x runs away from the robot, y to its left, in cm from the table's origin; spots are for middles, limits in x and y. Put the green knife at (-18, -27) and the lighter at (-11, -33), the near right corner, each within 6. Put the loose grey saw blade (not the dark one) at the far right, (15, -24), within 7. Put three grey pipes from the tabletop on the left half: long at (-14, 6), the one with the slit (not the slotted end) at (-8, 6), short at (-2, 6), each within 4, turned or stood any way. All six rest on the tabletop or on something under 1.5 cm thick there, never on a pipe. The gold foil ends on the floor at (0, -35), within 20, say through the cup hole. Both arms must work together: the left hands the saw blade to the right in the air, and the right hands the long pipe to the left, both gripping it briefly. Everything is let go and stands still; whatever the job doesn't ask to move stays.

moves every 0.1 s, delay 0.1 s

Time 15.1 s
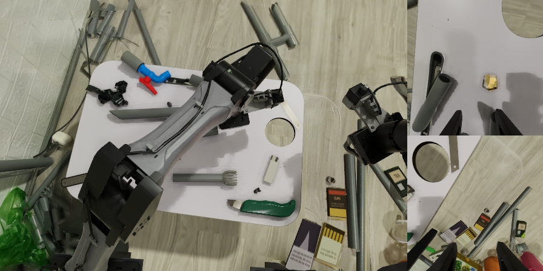C576 R583664286491598515588501547049 L515680311511598516513515402041

L479479543509546492500
L480488542507539493500
L482502530503528496500
L485509520500519497500
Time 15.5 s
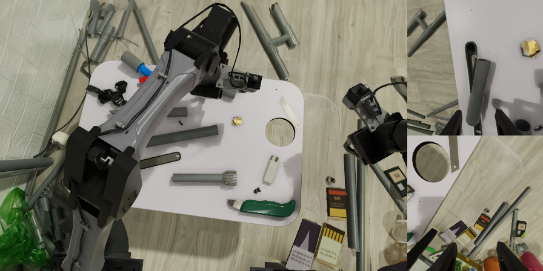C576 R583664286491598515588501547049 L507675328523595520478525406041

L492504505498513498500
L499496498498509497500
L501491494498507497500
L501491493498505496500
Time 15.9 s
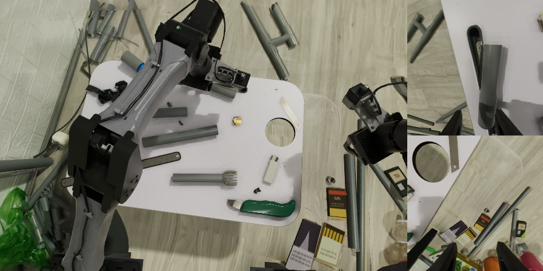C576 R583664286491598515588501547049 L504679332524595518468526409041

L501492493497504497500
L501493493497503497500
L500493495498502497500
L499494497
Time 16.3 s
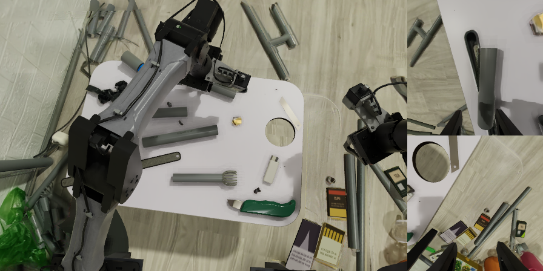C576 R583664286491598515588501547049 L504678331526595516466525409041

L498495499
L498495499
L499495499
L500495499
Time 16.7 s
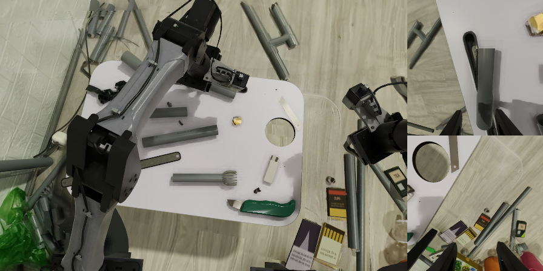C576 R583664286491598515588501547049 L504678331528595514466524409041

L500495499
L500496499
L500496499
L500495500
L501494501
L501494501
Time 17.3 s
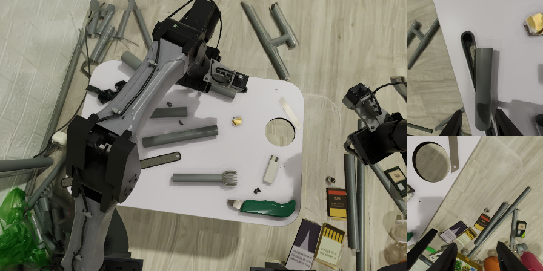C576 R583664286491598515588501547049 L504678330528595514466523409041

L501497501
L500499501
hold
hold
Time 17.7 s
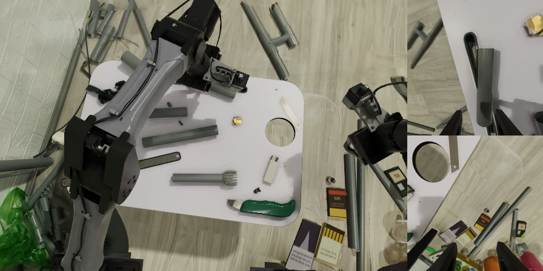C576 R583664286491598515588501547049 L504677331528595515466525409041

L500512502
L500522503
L499530503
L501531506
L503526509
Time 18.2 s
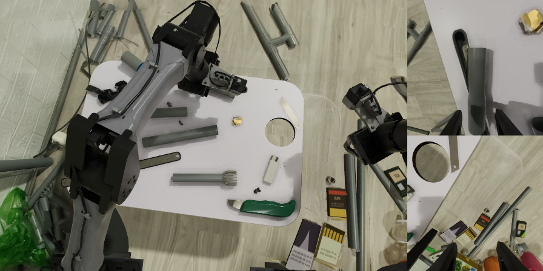C576 R583664286491598515588501547049 L503682329527596512465521409041

L504522510503499499500
L503519510503499499500
L502519508
L501518506
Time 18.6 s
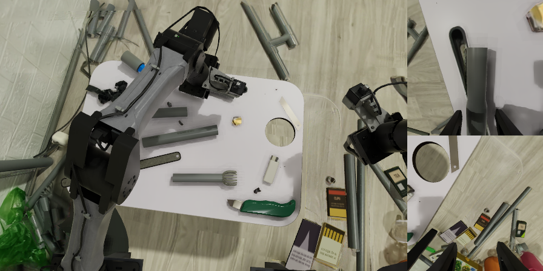C576 R583664286491598515588501547049 L503686329528595514466523409041

L501515506
L501515505
L501515505
L501515504
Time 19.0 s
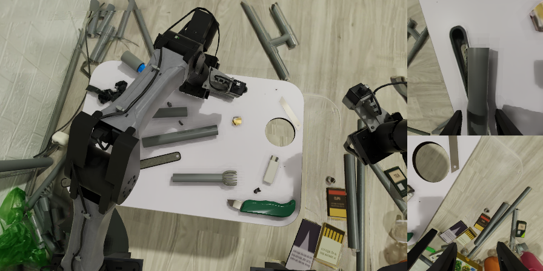C576 R583664286491598515588501547049 L503686330528595515466524409041

L500515503
L499515501
L498514500
L498511499
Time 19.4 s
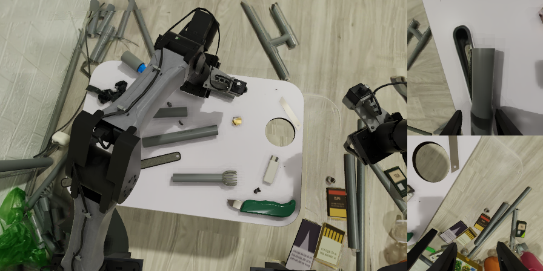C576 R583664286491598515588501547049 L504688331529594516466525410041

L498505500
hold
hold
L499501500500500501460
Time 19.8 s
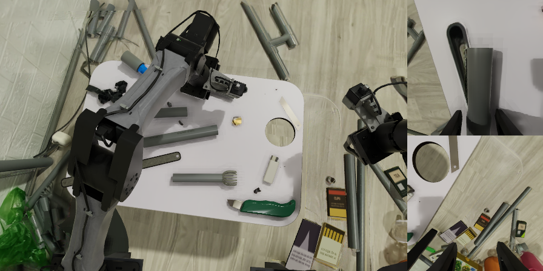C576 R583664286491598515588501547049 L504689331528595515466524409041

L499501500500500501460
L499501500500500501479
L499500500500500501479
L499500500500500501479
R489502503 L499490500
R479503507 L499479500
R460506512 L493460497499498501490
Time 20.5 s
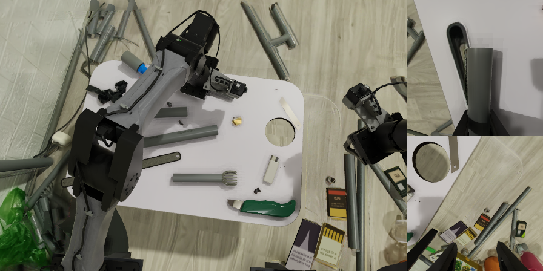C576 R582664287490598515588501548049 L504689331528595515466524409022

R444509515 L487443492498496500490
R434513516 L468449479496490501490
R433513516499505499500 L451454468494485501490
R435513518500506498500 L437458460494480501490
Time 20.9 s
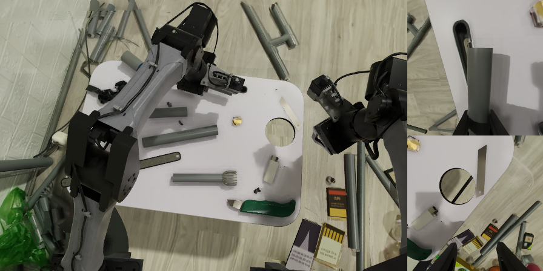C576 R563666293488598515585503552049 L499683329525596512470520407022

R437516519499508497500 L434462460495478500490
R440518519499508497500 L434469460495477500490
R443516522500508496500 L436474461496477499490
R451511524502508496500 L437477462497478498490
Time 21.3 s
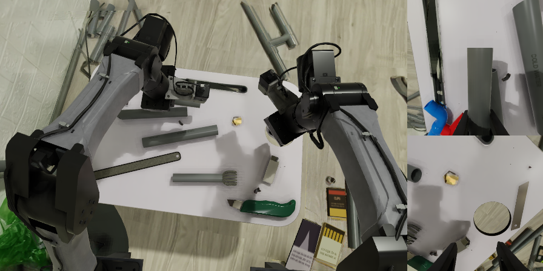C576 R539671297487598512585505553049 L477679315520598506492508401022

R457509524503508496500 L437477462497478498490
R469510519503508496500 L441484465498479497490
R476510515503507496500 L444492465498479497490
R489506511503506496500 L463508473499486496490
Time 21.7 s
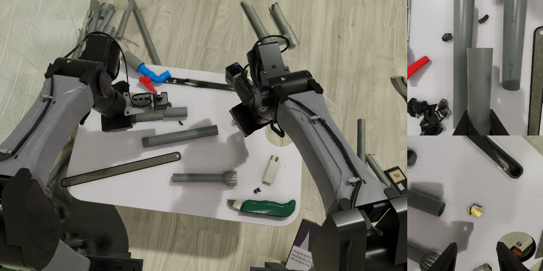C576 R523674303487598512586505551049 L454678302517599503517500401022

R497502509503505496500 L481518485501492496490
R503500507503504496500 L497518498505497496490
R504499507503503496500 L505514505506500496490
R504500506503502496500 L507509507506500496490
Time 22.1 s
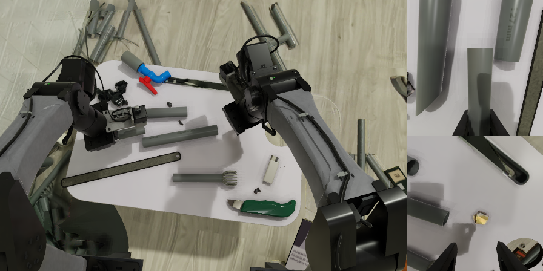C576 R520676304487598513587505549049 L445686295517599500527496404022

R504500505503502496500 L507506507504500496490
R503501504502502497500 L507505503503500496490
R501501503 L507503501502501496490
L507500500501501496490
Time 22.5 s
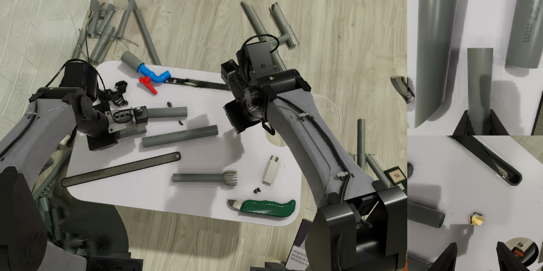C576 R521675305490598515588502547049 L445690296517599504527499404022

L507499499501501497490
L506498498500501497490
L506498498500501497490
L505498498500500497522
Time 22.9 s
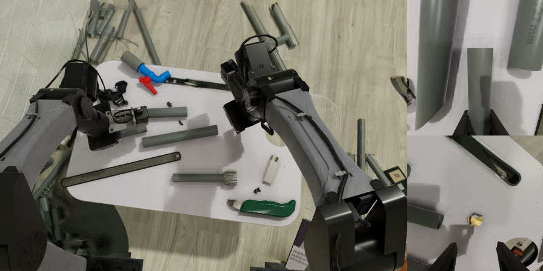C576 R521676305491598515588501547049 L445690297517598505527500404022

L506498498500500497522
L505498498500500497519
L505498498
L503497499
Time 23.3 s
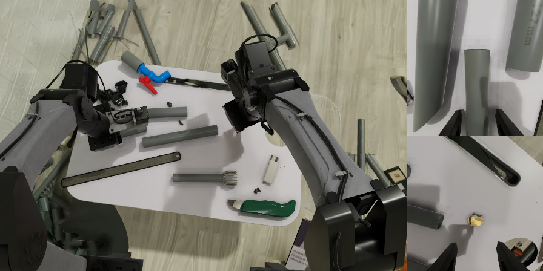C576 R521676305491598515588501547049 L446690296518598504527499404042

L502497500
L501497500
L501497500
L500498500
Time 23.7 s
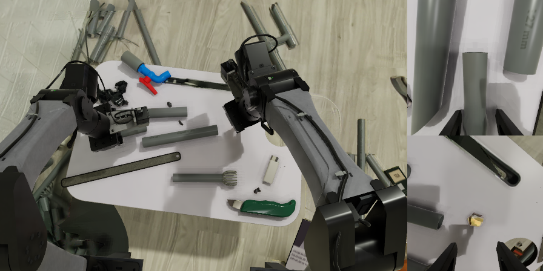C576 R521676305491598515588501547049 L446690296520598504528498404042

L499498500
L499498501
L500497501
L500497501
L500497501
L499497501
L500497501
L500498501
L500498501
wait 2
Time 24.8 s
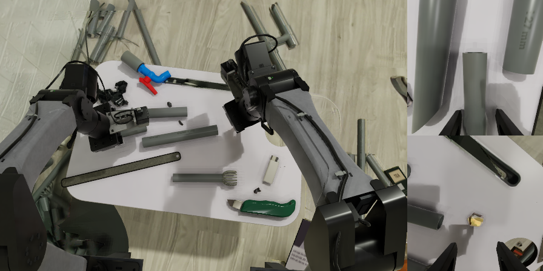C576 R521676305491598515588501547049 L446690296520598504528499404042

hold
R499512500 L500490500
R497525500 L500480500
R497535499 L499462496500501499500
R499542496 L498447493
R500536496 L495453471500502494506
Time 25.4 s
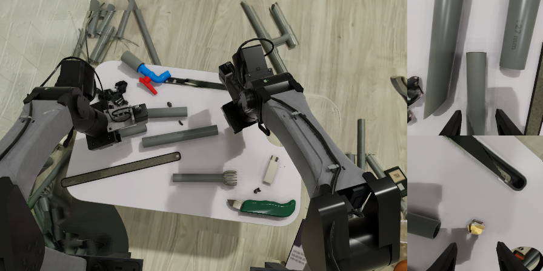C576 R520682306491598515588501547049 L446683297520598507528501404042

R500528499 L492467450499503490506
R500519500 L489489436497503489506
R500515499 L491505435496505489500
R501512496 L497514450496506492500
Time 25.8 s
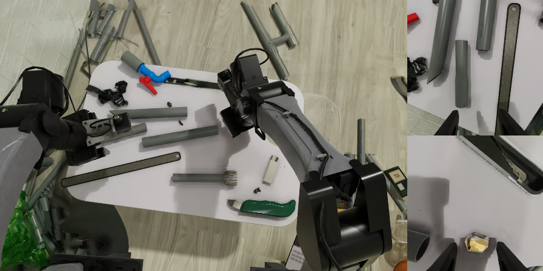C576 R520689306491598516588501547049 L443672285527596512529504405050

R502510494 L499516462497506494500
R502508493 L502511479498505496500
R502508493 L501506489499504497500
R502508493 L501502497500503498500
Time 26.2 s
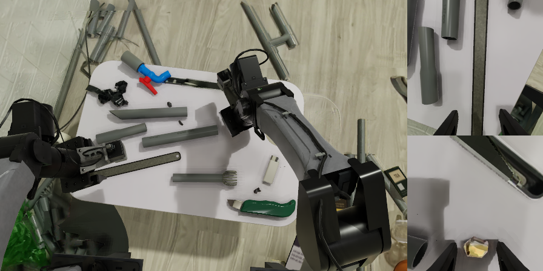C576 R520690307490598517588500547049 L441675274531595509527500404051

R502506494 L501502498499503498500
R502506494 L501502498
R502506495 L501502498
R502505495 L501502498
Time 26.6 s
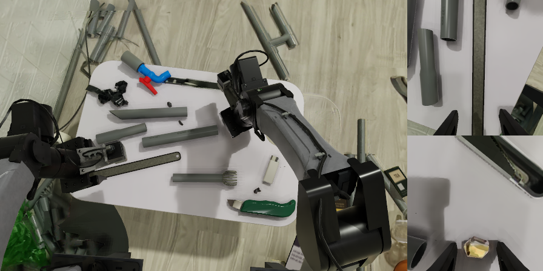C576 R520690307491598517588500547049 L442675273532594509526500403051

R502505495 L501502498
R502505495 L501503498
R502505495 L500503498
R502505495 L500503498
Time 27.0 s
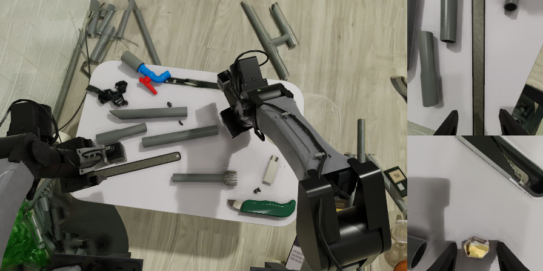C576 R520690307491598517588500547049 L442675274533594509524501403051

R502505495 L500502498
R502505495
R502505495
R502505495
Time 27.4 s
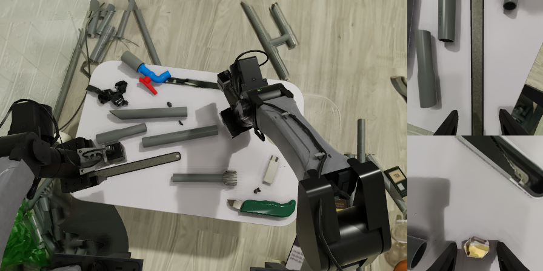C576 R520690307491598517588500547049 L442676273533594508524499403051

R502505495
R502505495
R502505495
R502504495498500499460
R502502495498500500460
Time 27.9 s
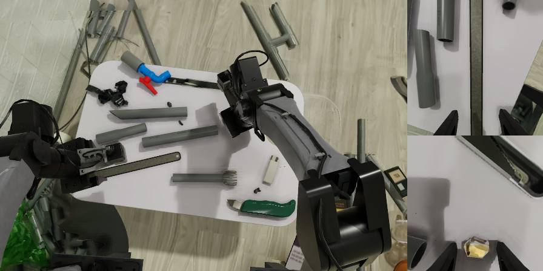C576 R520690307491598517588500547039 L442676273533594507524499403051

R501502494498500500470
R502503494498500500474
R502503494498500500474
R502502494498500500474
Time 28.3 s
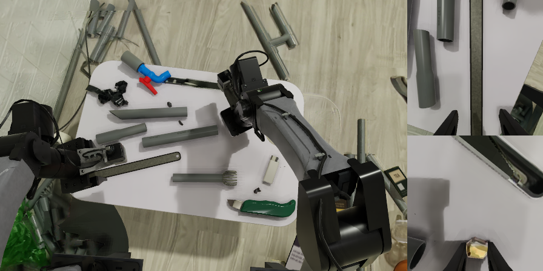C576 R520690307491598518588500547026 L442676273533594507524499403051

R502502494
R502502494
R502503494
R502503494
R502503494
R502503494
R502502494
R502503494
R502503494
R502493494 L500509501
R502483494 L500518501
R509467492497506499490 L499529502
R516451492497512499490 L499537503
R533450491496526499490 L499533507504500501500
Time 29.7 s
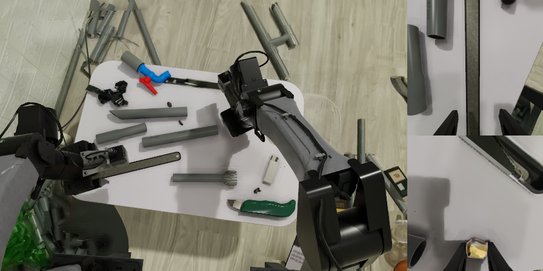C576 R521690305492599515589501546026 L442681271534594503524495403051

R546452493498537499490 L498526510506500501500
R559463491497545498490 L498518512507500502500
R562473488496548498490 L498515510506500501500
R557480486495546499490 L499512508505500501500
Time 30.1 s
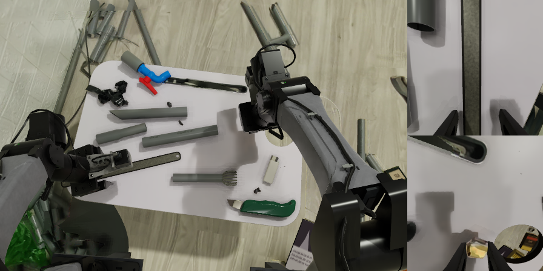C576 R533682304496599512599502514026 L442689272534594504524495403051

R552485484495544499490 L499511506504500501500
R540494485496535499490 L499508505503500501500
R529503487497526499490 L500506504
R516505491499516499490 L500505503
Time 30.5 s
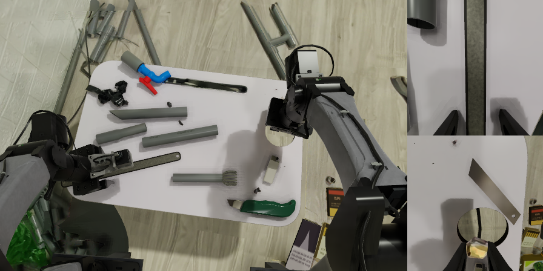C576 R548683301500600506596501473026 L442691272534594505524497403051

R509506497501509499490 L500504503
R506500503503505498490 L499504503
R506496506504503498490 L500504503
R506493506503502498490 L500504503
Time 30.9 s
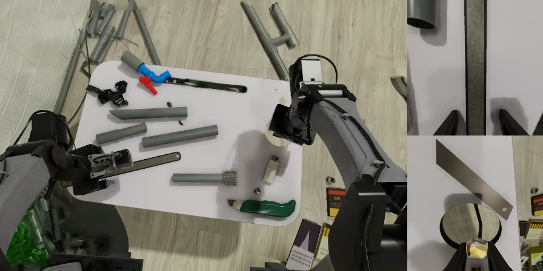C576 R550687298501600503593500464026 L442691272534594505524497403051

R506493504502502498490 L500504502
R506493503 L499504501
R506493503 L499504501
R505493503 L499504501
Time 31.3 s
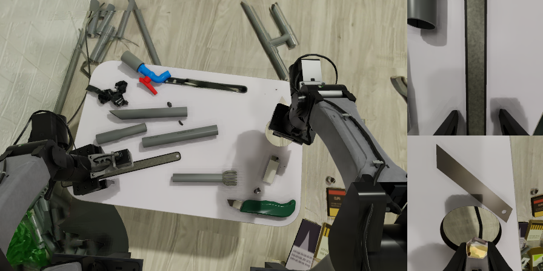C576 R550687298501600504593500464026 L442691273534594505524497403051

R503493504 L499504501
R502493504502500500518 L499504501
R501493504502500500518 L499504501
R501494504502500500517 L499504501
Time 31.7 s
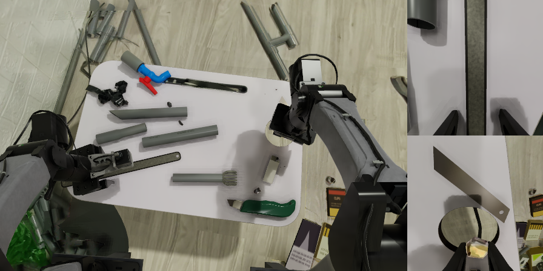C576 R551687298502600504593499463034 L442691273534594505524497403051

R500494504 L499504501
R500495502 L499504501
R500496501 L499504501
R500497500 L499504501
